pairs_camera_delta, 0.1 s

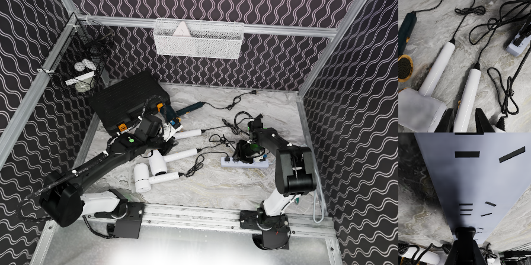R 169 121 1024, -46 45 77, -5 85 -53, 13. L -105 37 925, 55 2 83, 60 69 -41, 26. Camera 988, 1 -51 -86

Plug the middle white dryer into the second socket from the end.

R: position x=+3 y=+10 z=+5 rotation rx=-1.2 ry=+1.2 rz=-1.1 grip=-13 | L: grip=-1
